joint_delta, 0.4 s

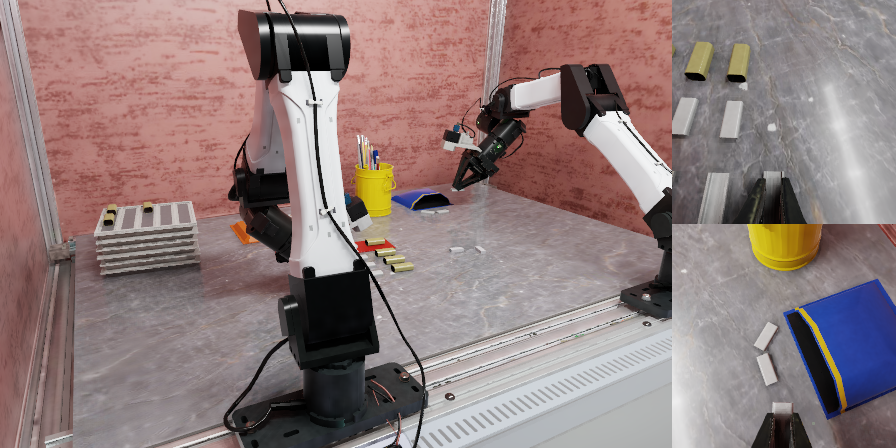R joints -12 147 134 -68 -40 -75, 534 -304 67, 25 59 -77, 92 -39 -1, 13. L joints -5 109 52 -34 50 92, 266 143 15, -11 -76 -64, -99 14 0, 13. Camera -370 485 360, 85 -42 -32, -44 -90 0

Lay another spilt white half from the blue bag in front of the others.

R513459457509501511494 L499491501494496498521
